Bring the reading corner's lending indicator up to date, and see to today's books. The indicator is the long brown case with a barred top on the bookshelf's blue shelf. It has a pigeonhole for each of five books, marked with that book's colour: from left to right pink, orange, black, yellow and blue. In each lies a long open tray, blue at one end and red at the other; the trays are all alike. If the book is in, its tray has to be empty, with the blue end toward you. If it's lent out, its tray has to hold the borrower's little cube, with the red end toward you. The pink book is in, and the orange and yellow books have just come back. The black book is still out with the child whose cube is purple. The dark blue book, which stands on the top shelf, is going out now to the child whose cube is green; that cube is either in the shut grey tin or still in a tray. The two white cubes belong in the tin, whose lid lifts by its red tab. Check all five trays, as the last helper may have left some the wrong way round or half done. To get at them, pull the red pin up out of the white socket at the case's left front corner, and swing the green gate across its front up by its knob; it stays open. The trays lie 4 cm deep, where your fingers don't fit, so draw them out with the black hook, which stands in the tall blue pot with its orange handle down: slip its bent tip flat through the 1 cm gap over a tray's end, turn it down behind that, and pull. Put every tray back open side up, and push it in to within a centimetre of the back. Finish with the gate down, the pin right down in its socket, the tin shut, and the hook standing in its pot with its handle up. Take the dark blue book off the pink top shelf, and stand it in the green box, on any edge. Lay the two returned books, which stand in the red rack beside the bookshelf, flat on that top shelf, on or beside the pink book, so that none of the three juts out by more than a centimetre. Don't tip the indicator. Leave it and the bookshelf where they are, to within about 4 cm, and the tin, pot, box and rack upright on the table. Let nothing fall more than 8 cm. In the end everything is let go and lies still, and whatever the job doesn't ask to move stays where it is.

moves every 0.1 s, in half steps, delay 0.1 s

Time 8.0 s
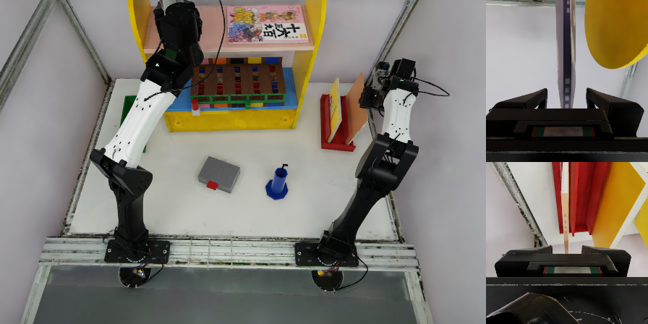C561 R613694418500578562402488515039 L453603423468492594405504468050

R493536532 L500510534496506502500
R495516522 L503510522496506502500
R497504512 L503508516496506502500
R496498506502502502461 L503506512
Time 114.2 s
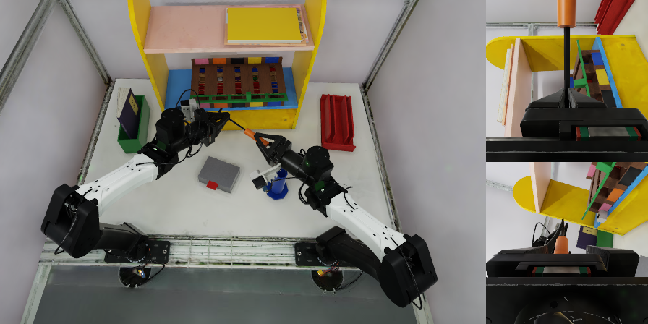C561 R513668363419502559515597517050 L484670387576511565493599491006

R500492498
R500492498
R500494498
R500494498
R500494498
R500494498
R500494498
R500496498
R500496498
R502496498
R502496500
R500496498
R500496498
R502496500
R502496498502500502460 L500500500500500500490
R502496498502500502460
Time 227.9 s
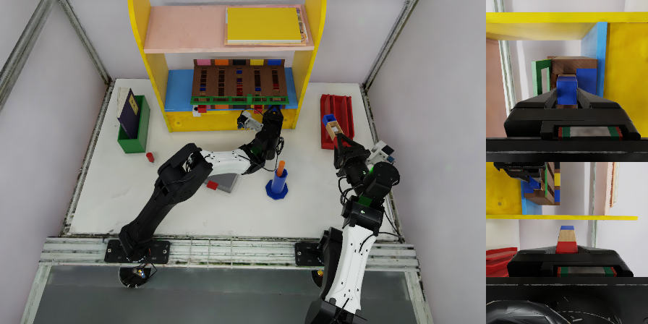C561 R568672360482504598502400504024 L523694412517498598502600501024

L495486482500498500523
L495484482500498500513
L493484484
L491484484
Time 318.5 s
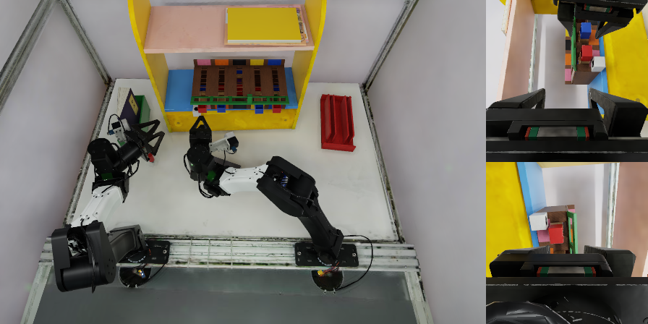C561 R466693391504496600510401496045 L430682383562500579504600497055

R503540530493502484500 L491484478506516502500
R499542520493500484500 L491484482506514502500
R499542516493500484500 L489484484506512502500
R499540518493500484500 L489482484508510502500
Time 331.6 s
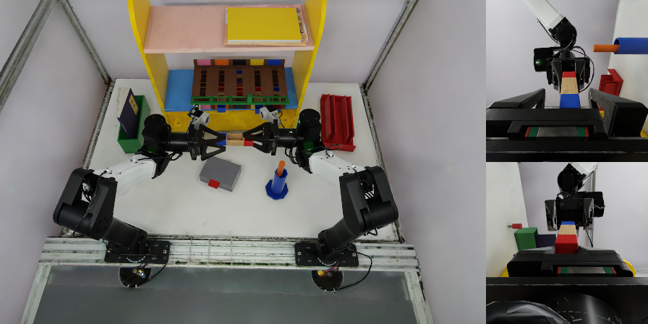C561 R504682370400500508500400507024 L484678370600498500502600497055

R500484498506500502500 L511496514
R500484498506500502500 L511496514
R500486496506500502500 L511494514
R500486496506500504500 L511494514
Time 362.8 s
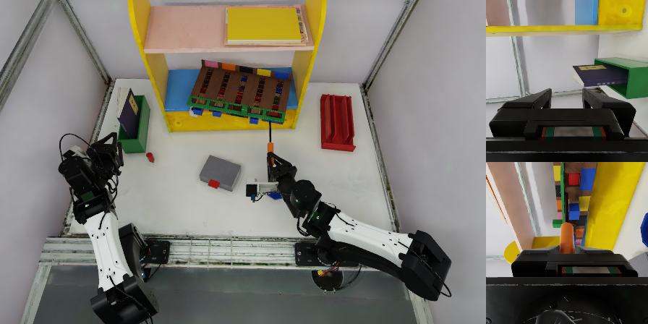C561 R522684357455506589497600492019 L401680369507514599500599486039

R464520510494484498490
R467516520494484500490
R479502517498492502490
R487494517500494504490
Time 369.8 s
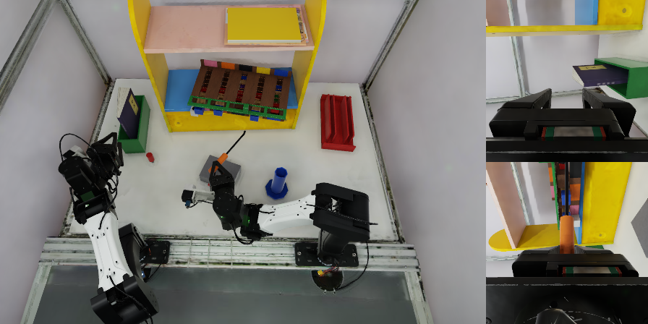C561 R482686352467507594494599491018 L401680369507514599500599486039

R455514490504508492490
R451516488504508490490
R453514490504508490490
R464512492502508490490
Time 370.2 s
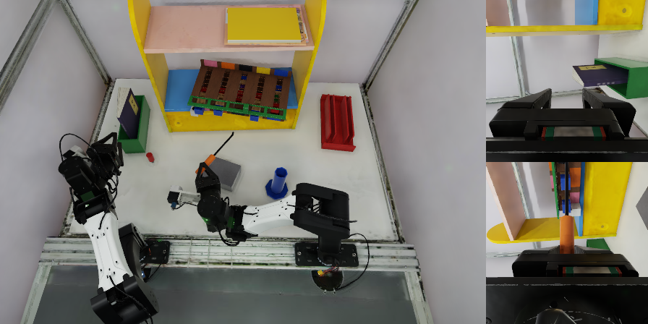C561 R472687351468505594494599492018 L401680369507514599500599486039

R488516511502506490490
R511518526501508488490
R514520535501508488490
R511520528499506486490
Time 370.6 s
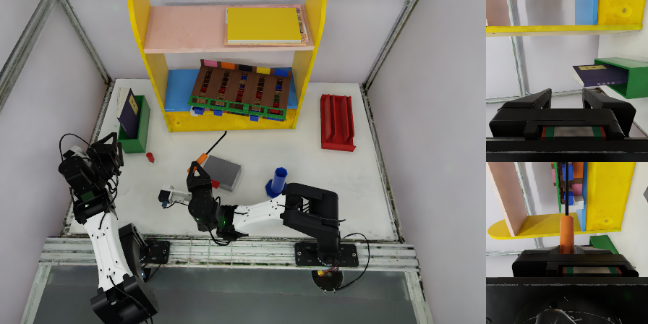C561 R466686352469504595492599494018 L401680369507514599500599486039

R509518522499504488490
R507516516499502488490
R509516518499502488490
R511518520499502488490
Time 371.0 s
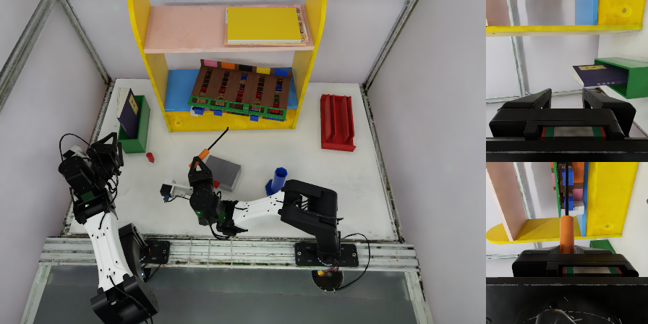C561 R467687356470504595493600494018 L401680369507514599500599486039

R511518520500502490490
R511518518498502490490
R511520516498502490490
R508520510497502488490
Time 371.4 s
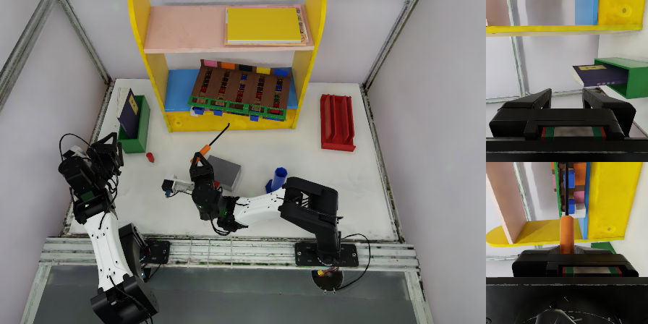C561 R468686359470503595492600494018 L401680369507514599500599486039

R508520504497502488490
R506520500497502488490
R508520500497502488490
R508520500497504488490
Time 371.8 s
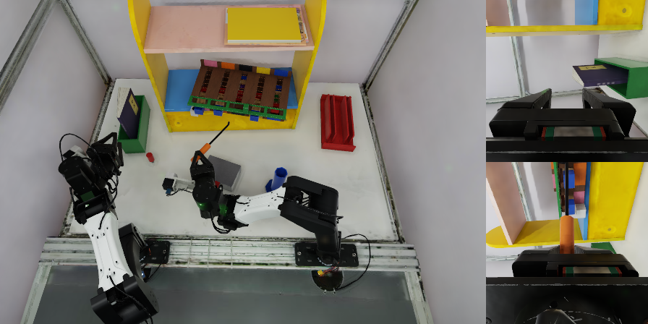C561 R468686361469503595492600494018 L401680369507514599500599486040

R508520500497504488490
R510520500497504488490
R510520500497504488490
R510520500497504488490
R510520500497504488490
R510520500497504488490
R508520500498504490490
R508518500500504490490
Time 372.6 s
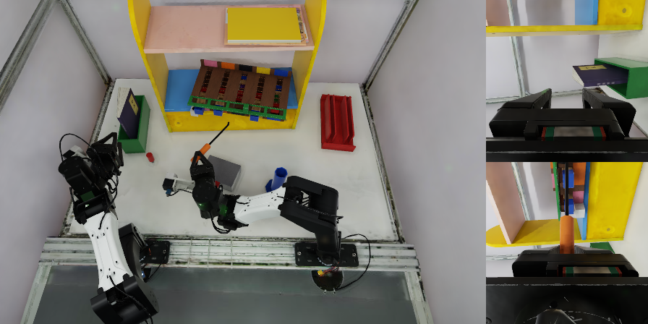C561 R468687361469504595494600494018 L401680369507514599500599486040

R506514500500502494490
R506512500500502494490
R506512500500502494490
R506512500500502494490
R506512500500502494490
R506512500
R506512500
R506512500
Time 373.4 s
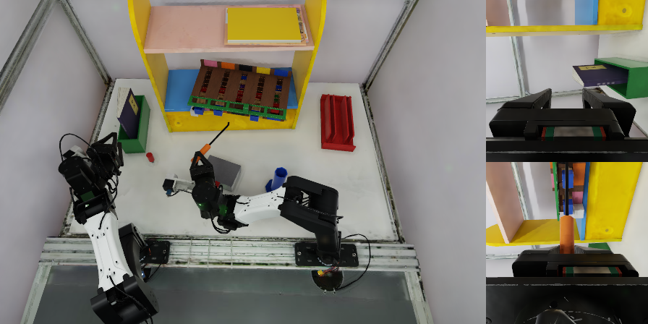C561 R468687361469505595495600494018 L401680369507514599500599486040

R506512500
R506510500
R504506500
hold
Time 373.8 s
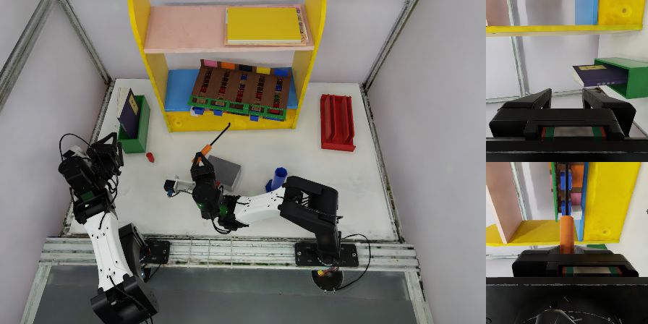C561 R468688360470505595497600494018 L401680369507514599500599486040

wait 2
R509502524
R516502545500498500490
R523500565500494500490
R521496571500490502490
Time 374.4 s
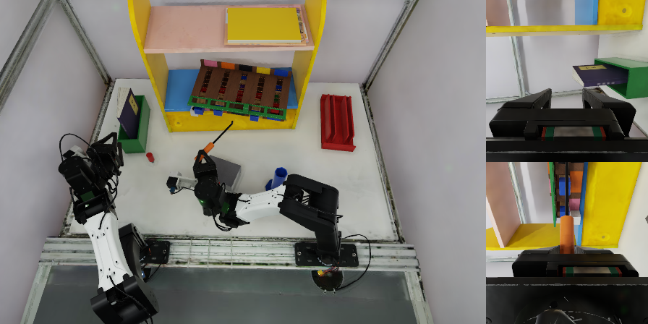C561 R471690365472506596499600493018 L401680369507514599500599486040

R513488565502486506490
R507480560502484508490
R500476552502484510490
R498478546504486510490
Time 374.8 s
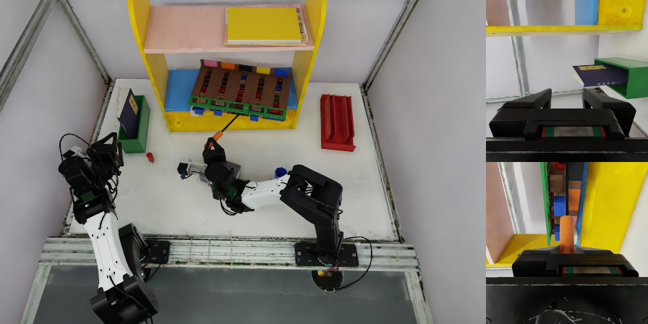C561 R477691377472508596501600492018 L401680369507514599500599486040

R492476538504488510490
R494476544504490510490
R498474540504492510490
R502472536504496510490
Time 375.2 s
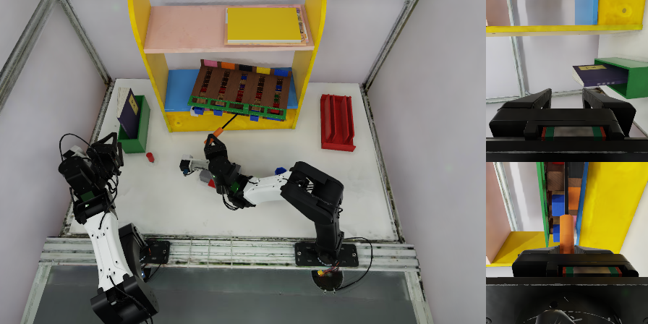C561 R476692381466509594502600491018 L401680369507514599500599486040

R507472532504502510490
R509472530504504510490
R504472500504504510490
R499472470504504510490
R499472470504504510490
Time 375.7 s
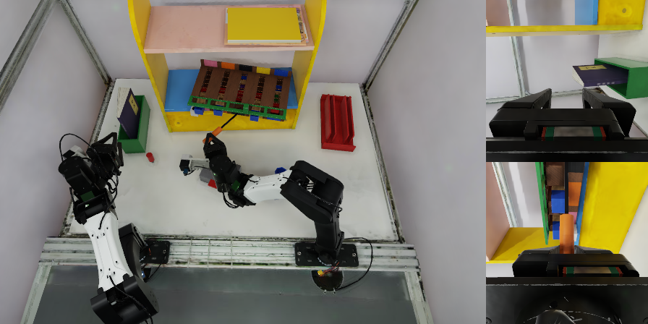C561 R475692381464509593502600491018 L401680369507514599500599486040

R493474444504504510490
R487466425505500512490
R488462422505502514490
R482454423505502516490
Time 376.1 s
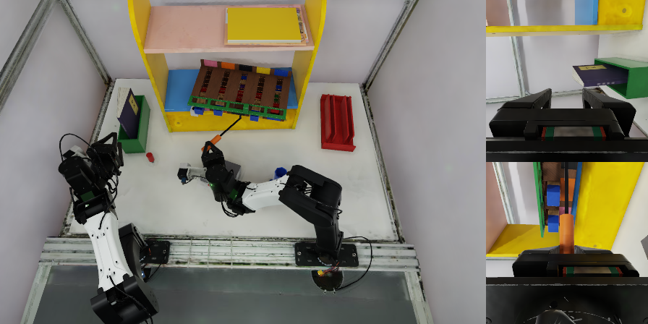C561 R474694375466511593505599491018 L401680369507514599500599486040

R479452425505504518490
R481458439505504516490
R464460450503504516490
R446460462503506516490
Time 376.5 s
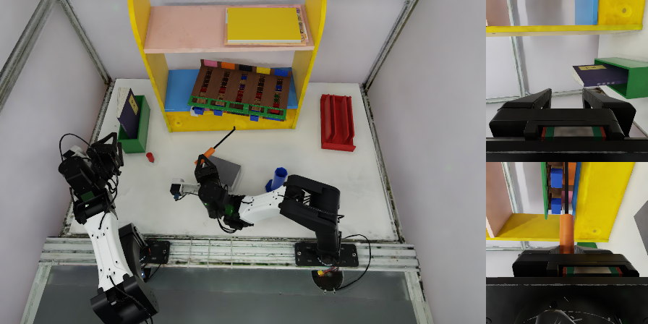C561 R469693361464509593505600492018 L401680369507514599500599486040

R445464475503506516490
R437480471500504510490
R441492471
R451490478
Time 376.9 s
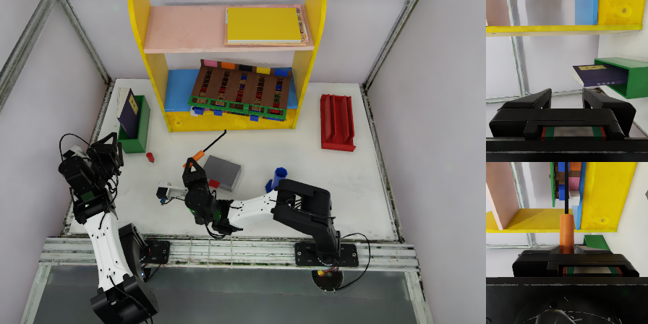C561 R461690356466506594500600494018 L401680369507514599500599486040

R470488503498500506490
R489488525
R494488534500500506490
R492486536500498508490
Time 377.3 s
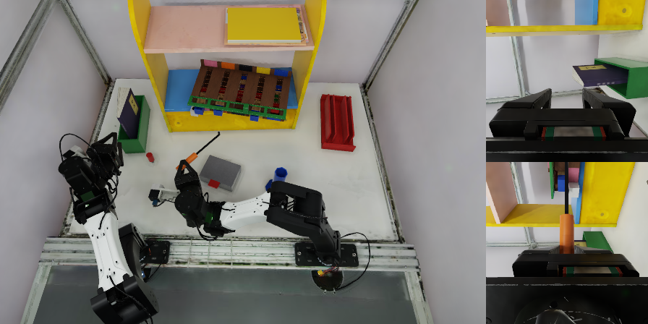C561 R457690355466507594501600493018 L401680369507514599500599486040

R489486531500496508490
R487482523500494508490
R485480519500494508490
R485478517500494508490
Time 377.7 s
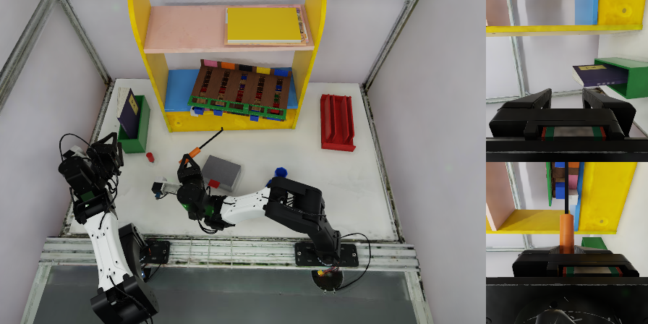C561 R458691361468507595501600493018 L401680369507514599500599486040

R485478517502496508490
R487480517502496508490
R487482513502496508490
R486480509502496508490
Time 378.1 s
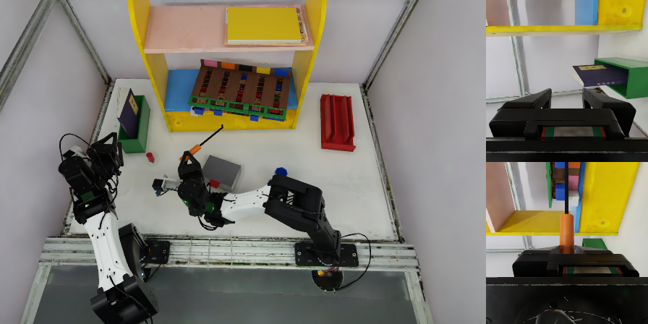C561 R458691364468507595501600493018 L401680369507514599500599486040

R486478505502496510490
R484478503502496510490
R486478503502496510490
R486478501502496510490
R486476503502496510490
R486476503502496510490
R486476503502496510490
R486476503502496510490
R486476503502496510490
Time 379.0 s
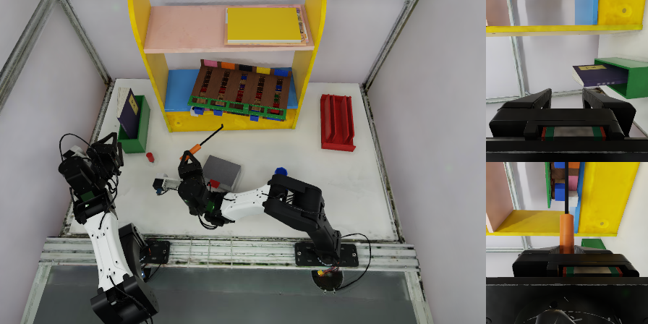C561 R458691364468508594502600493018 L401680369507514599500599486040

R488478503500496510490
R492486500500498508490
R496494500
R498496500
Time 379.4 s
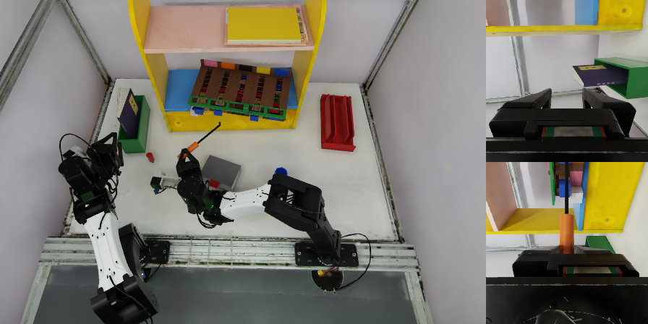C561 R457689364466506594499600493018 L401680369507514599500599486040

R498496500
hold
hold
hold
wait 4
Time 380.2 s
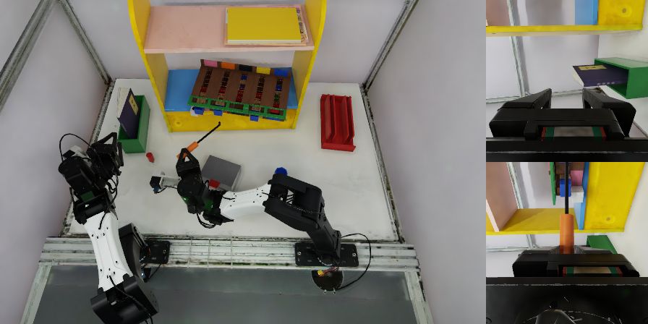C561 R457689364466506594498600493018 L401680369507514599500599486040

R505500522
R508500546
R513500563
R513502569
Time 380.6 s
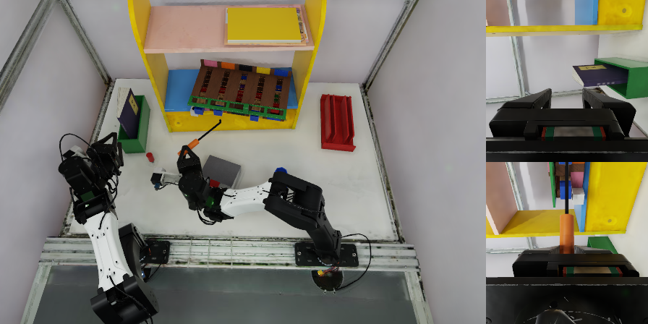C561 R457688367466506594497600493018 L401680369507514599500599486040

R509502566
R503502560502494496490
R500502552502494496490
R500502546502494496490
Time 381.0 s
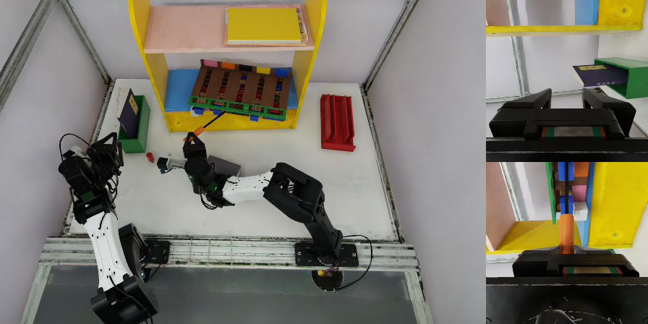C561 R461688381469505595495600493018 L401680369507514599500599486040

R496502536500494496490
R493500530500494496490
R495500524500494496490
R497500520500494496490
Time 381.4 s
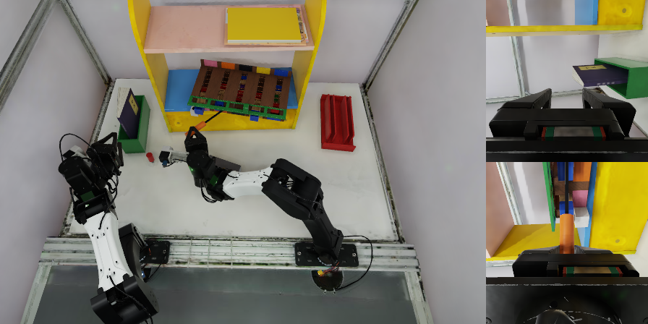C561 R461689385469505595495600493018 L401680369507514599500599486040

R499500518500492496490
R499500518500494496490
R493500488500494496490
R490500456500496496490
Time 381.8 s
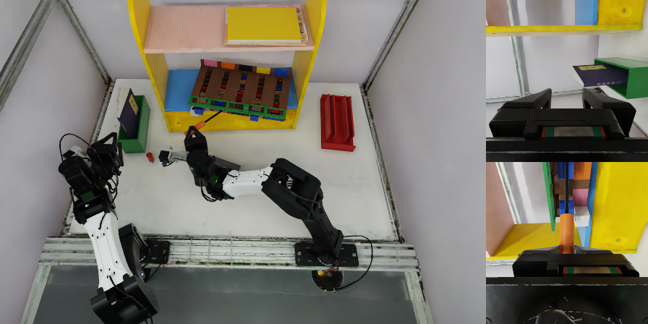C561 R461689386468505595495600493018 L401680369507514599500599486040

R488500447500496496490
R489500424
R490498408
R498490406
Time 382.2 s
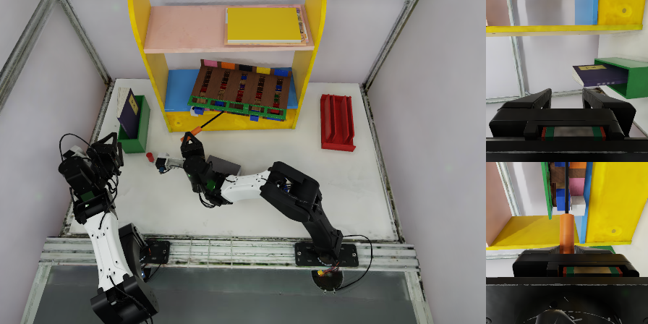C561 R457691379465506593498600492018 L401680369507514599500599486040

R524472415494508508490
R551454426485514517490
R578446450477520523490
R591450470471524525490
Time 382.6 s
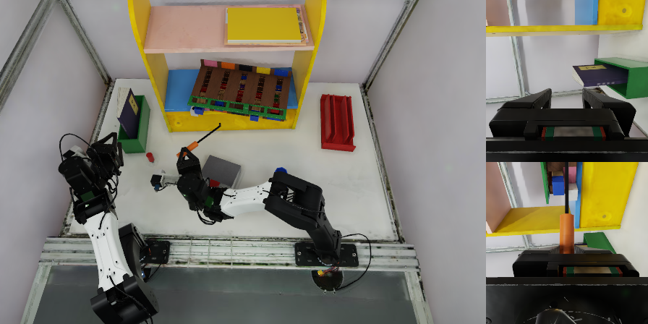C561 R457689366464509593494599488018 L401680369507514599500599486040

R595470480467524522490
R595492482465522516490
R595498482463520514490
R597492480463520516490
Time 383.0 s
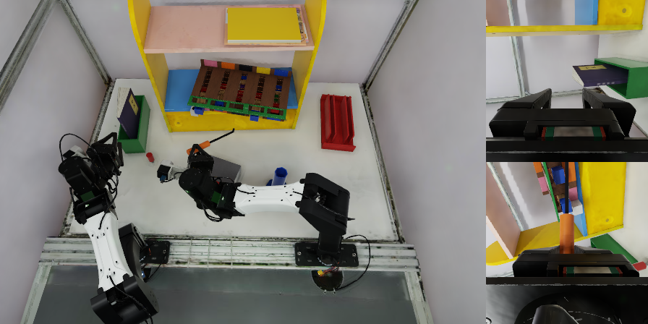C561 R468681363470518594476594475018 L401680369507514599500599486040

R601478479461522522490
R603470479459522526490
R607470479457522526490
R611476475457522524490
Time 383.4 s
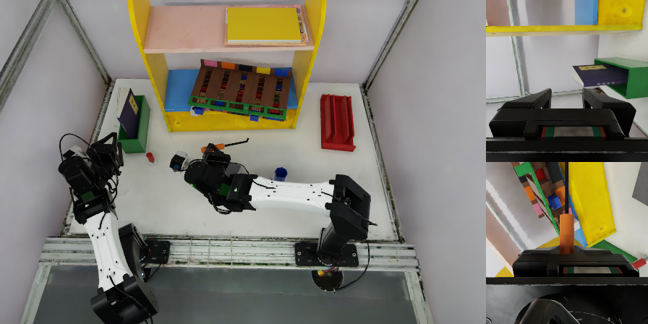C561 R479677362475530592463585463018 L401680369507514599500599486040

R613480473455520522490
R613482471455520522490
R611482471453520522490
R611480467453518524490
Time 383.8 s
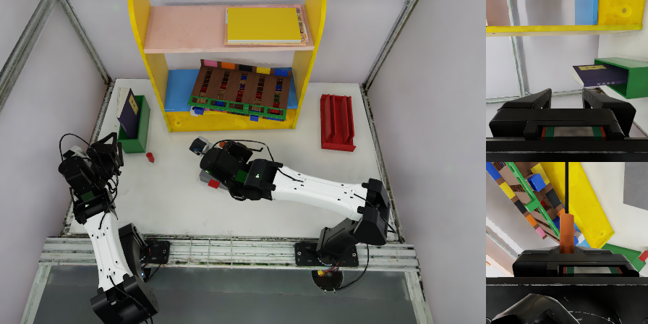C561 R495670361478545586443566451018 L401680369507514599500599486040

R609480465453518524490
R608482461453516524490
R606480459453516524490
R604482457453514522490
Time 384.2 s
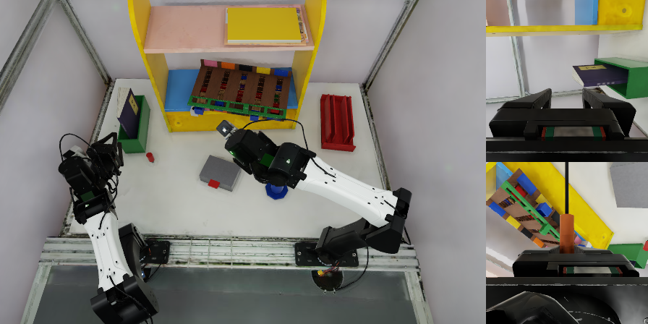C561 R507665360477557579430546446018 L401680369507514599500599486040

R600482455453514522490
R598484453451512524490
R592488452451510522490
R582490450455508520490
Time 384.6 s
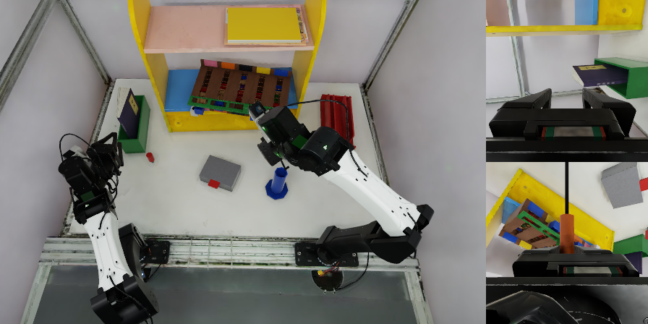C561 R522659359475567569418523448018 L401680369507514599500599486040

R558498449463502514490
R542516454464498510490
R536526460462498506490
R527534471466498502490
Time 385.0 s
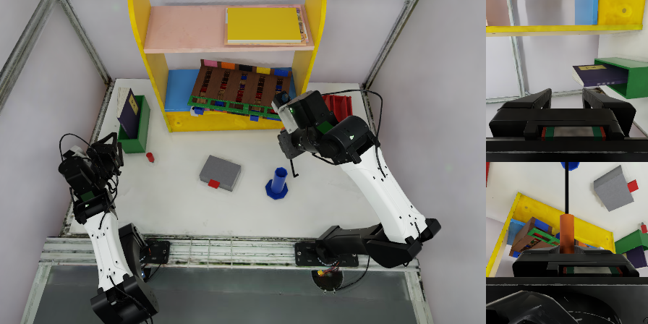C561 R533656357471575560412505452018 L401680369507514599500599486040

R511534477474494495490
R499538480478490493490
R499534482484492491490
R503530482486492491490
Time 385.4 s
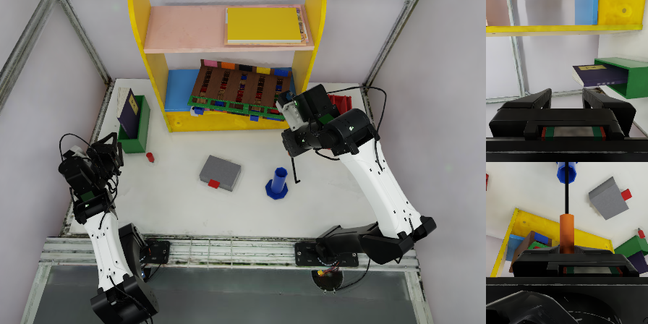C561 R535660357471581551411497454018 L401680369507514599500599486040

R505530484488494491490
R505532484486494491490
R505532484486494491490
R507530482488494491490
